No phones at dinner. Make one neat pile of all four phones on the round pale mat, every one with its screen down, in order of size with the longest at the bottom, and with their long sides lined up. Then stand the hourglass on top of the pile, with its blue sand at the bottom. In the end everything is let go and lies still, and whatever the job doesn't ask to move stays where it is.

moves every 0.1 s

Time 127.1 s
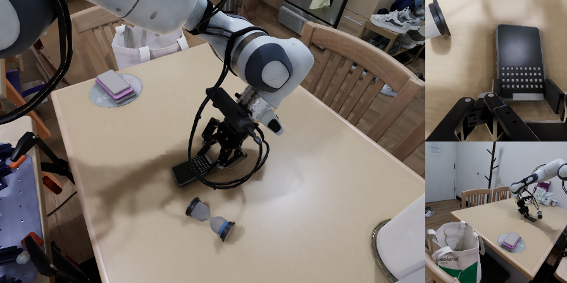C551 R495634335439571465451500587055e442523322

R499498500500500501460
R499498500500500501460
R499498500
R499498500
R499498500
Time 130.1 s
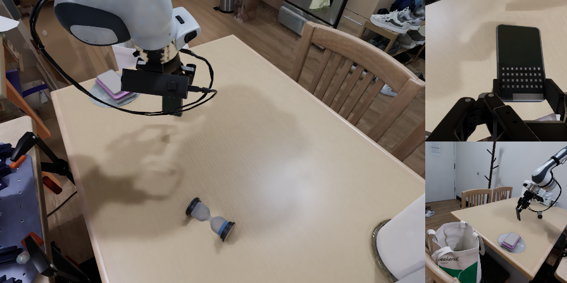C551 R473607380500591542401494513055e406471304

R482494515517483493490
R483499516518483494490
R483503517518483496490
R483505518519482498490
R486506519520482500490
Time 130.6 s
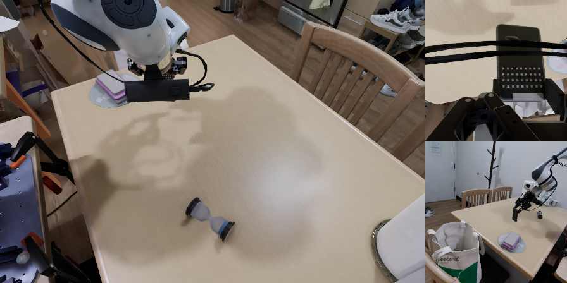C551 R466604390492578562400497492055e411473296

R488507520522483501490
R489508519522484502490
R489509519522484503490
R490509516521484503490
R491511512519484503490
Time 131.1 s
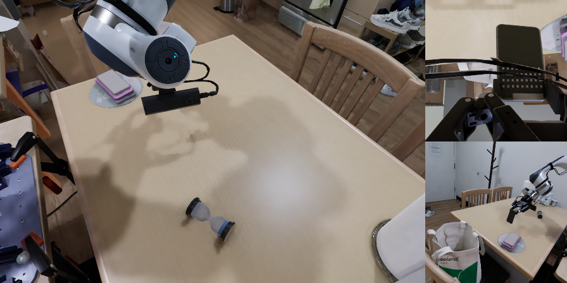C551 R461605398473555579405497469055e427487284

R493512507517485503490
R493512505516485504490
R494512502514486504490
R494513501513486504490
R496522496508490502490
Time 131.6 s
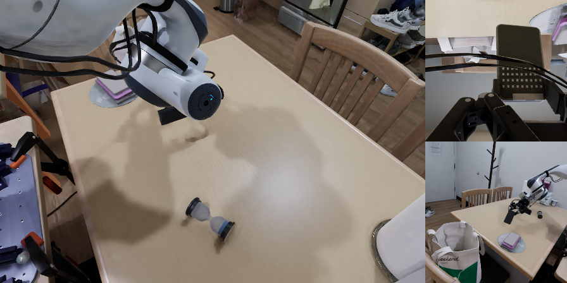C551 R461606400457535583411498455055e436501278

R498531493504493500490
R501533487501495498490
R502531482499495498490
R504529478498496497490
R504528477498496497490
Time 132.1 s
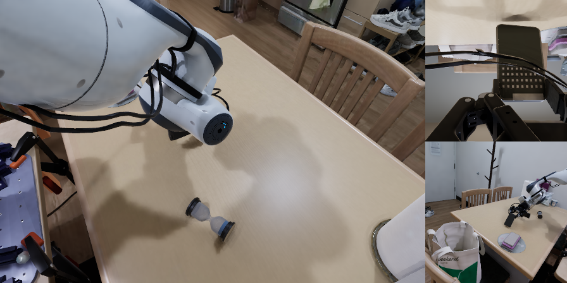C551 R465614395455532584411498454055e440509276

R504528476494496495490
R503529475491496493490
R504534473486496490490
R505537471484496489490
R505539471482497489490
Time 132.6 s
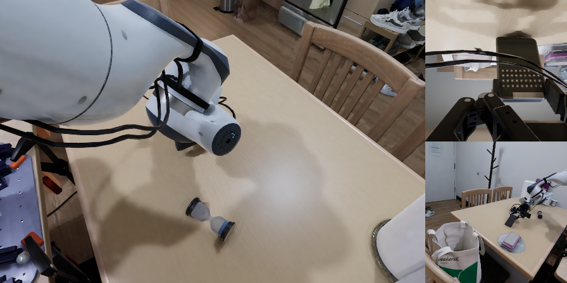C551 R468619389455536582412500452056e440510275

R502535476483497491490
R500532480483497491490
R498529483483497491490
R497527484484497492490
R496525483484497492490
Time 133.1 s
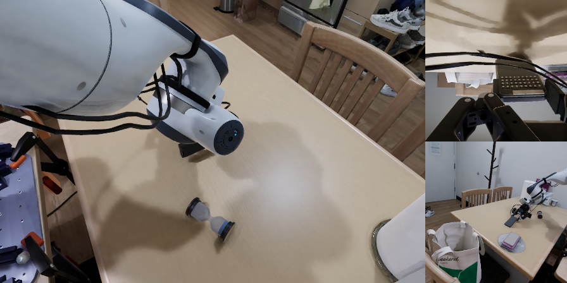C551 R471624386458545579412500452055e440509277

R496524483485497492490
R496524482485497492490
R495523481485498493490
R494519483487498494490
R493516484488498494490
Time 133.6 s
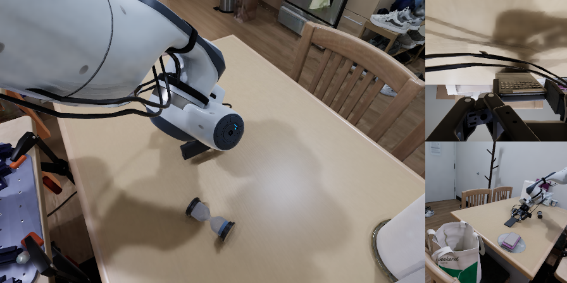C551 R472629384459552575412500452055e440507280

R492513485490497495490
R491512485490497495490
R491512486490497496490
R491512485491498496490
R491510487492497496490
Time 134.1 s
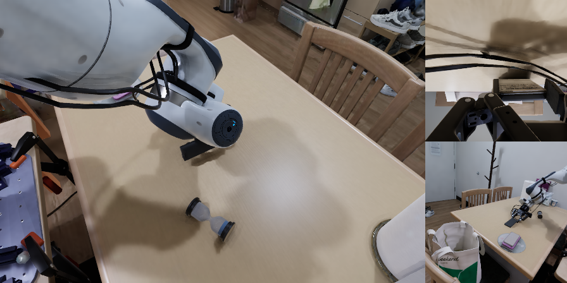C551 R472631383460556572412500452055e440506282

R492506489494498497490e494487510
R494502493497498498490
R497500497
hold
R501498502
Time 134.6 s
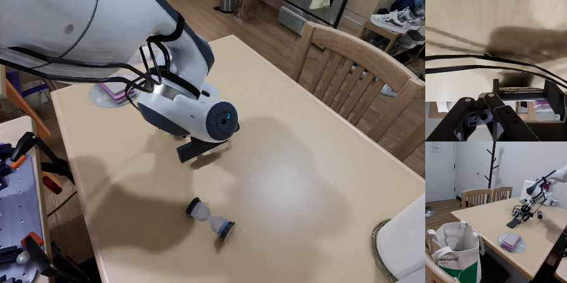C551 R470632380460562568414499450055e438502284

R502498504
R502498504
R502498504
R502498504
R502498504
R502498504
R502498503
R502499503
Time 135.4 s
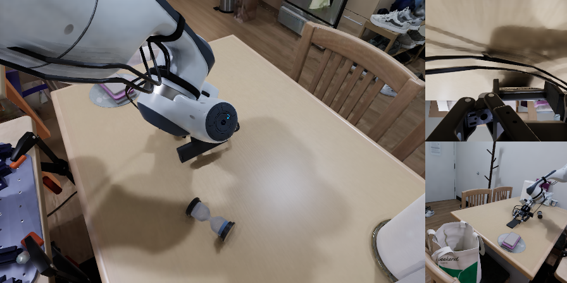C551 R470632380460561568414500450055e438502284

R502499503
R502499503
R502499502
R501498502
R500498501
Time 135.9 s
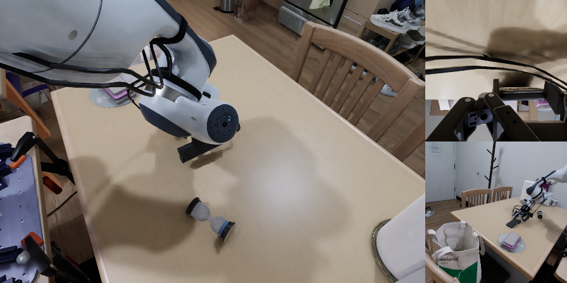C551 R470632381460560569413500450055e439503284

R500498501
R499498501500500500532
R499499500500500500532
R499500500499500500532
R499501499499500500525
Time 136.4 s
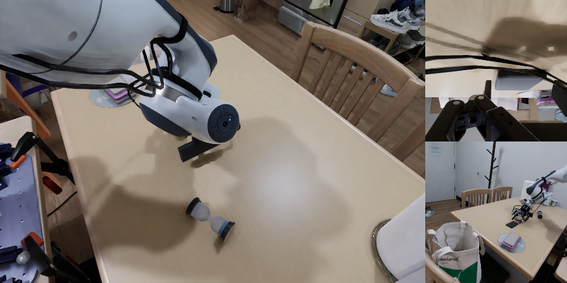C551 R470631381460559570413500450075e439503284

R499501498499500500516
R499501498499500500507
R499501498
R499501498
R499501498
R499501498
R499501499
R499501499
R499501499
R499499499492500496500
R499497500486500493500
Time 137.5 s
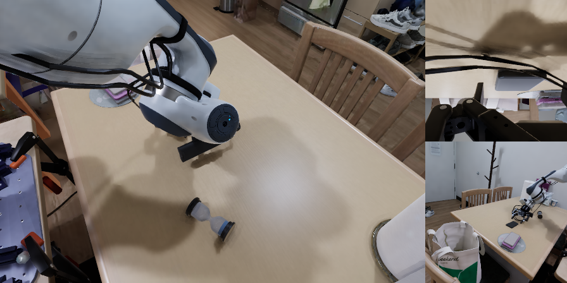C551 R471632381461561569413500451087e438502285

R497498502480500489500
R494497505476499486500
R492498506474498485500
R492498505473498484500
R493499504473499484500
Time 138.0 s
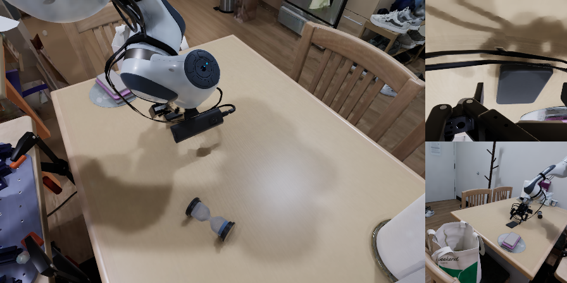C551 R468633385470581551413499451087e432493299

R494498503474499484500
R495498503475500484500
R497497503476500484500
R499496501483500488500
R499495501483500488500
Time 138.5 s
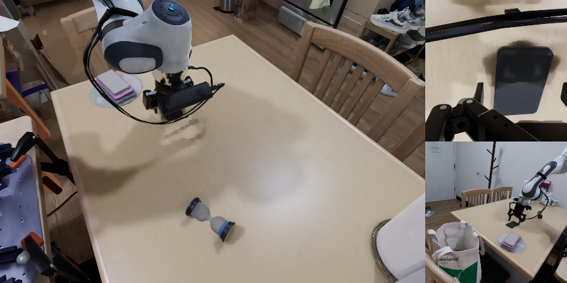C551 R466634388483595525414498450087e421486318

R501496500483500488500
R502497498486501490500
R500497502485500489500
R501497502483500488500
R502500502486500490500
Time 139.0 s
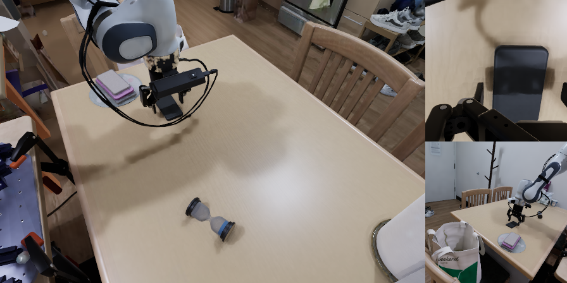C551 R465635387495600505413499450087e413484329

R501502504492500494500
R502501503496500497500
R505501500
R506501499
R504500501
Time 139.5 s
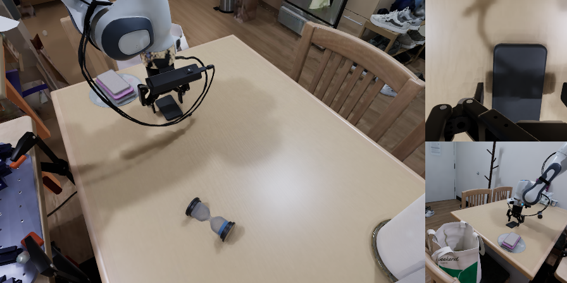C551 R465635388499600501413499451087e410484333

R502500503
R501501504
R500501503
R501502502
R501502501
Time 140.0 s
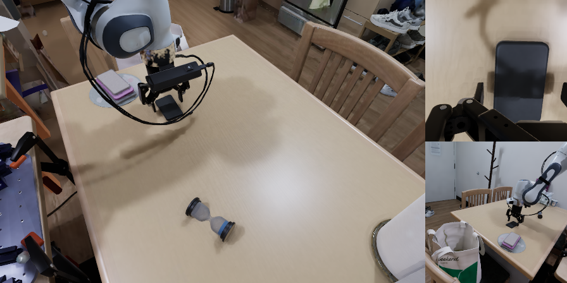C551 R465634388499600500413499450087e410484333

R501502500
R501502500
hold
hold
hold
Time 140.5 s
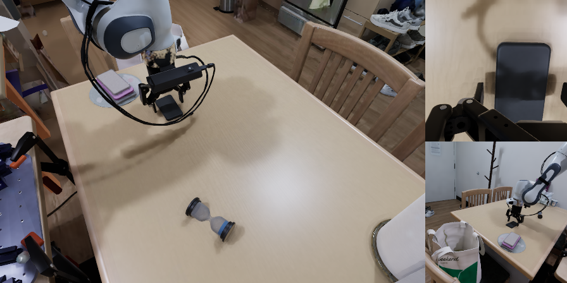C551 R466635388499600499413499451087e410485333

hold
hold
R500500500500500500460
R500500500500500500460
R500500500500500500460
R500500500500500500460
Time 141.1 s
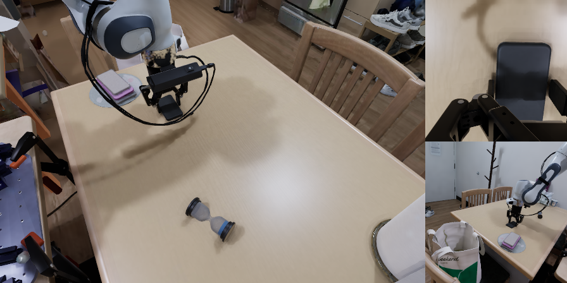C551 R466635388499600499413499451061e410485333

R500500500500500500460
R500500500500500500460
R499500500500500500460
R499500500500500500460
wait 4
R499492500
R499484500
R484472507500497500490
